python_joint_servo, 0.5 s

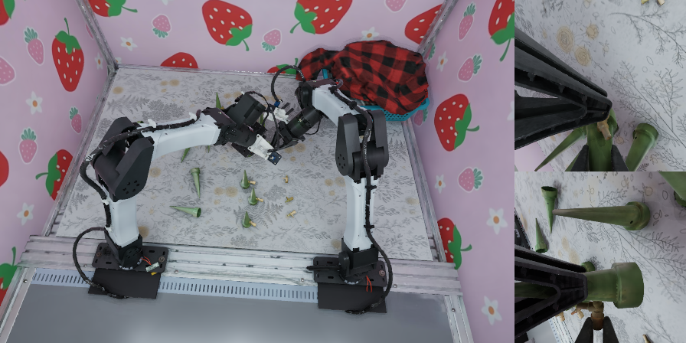R joints 17 126 101 -75 -46 -26, 341 -76 93, -32 65 -69, 49 -51 -71, 7. L joints -43 110 81 -27 1 87, 353 -36 102, 39 -40 -83, -64 53 -56, 16. Camera -186 -38 876, 49 1 -87, 6 -100 2
right.servo_j([0.296, 2.199, 1.768, -1.305, -0.795, -0.453])
right.gripper.move(0.007)
left.servo_j([-0.756, 1.916, 1.416, -0.466, 0.015, 1.517])
left.gripper.move(0.016)

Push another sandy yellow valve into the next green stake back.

right.servo_j([0.293, 2.189, 1.763, -1.300, -0.784, -0.447])
right.gripper.move(0.000)
left.servo_j([-0.756, 1.916, 1.412, -0.449, 0.020, 1.517])
left.gripper.move(0.000)
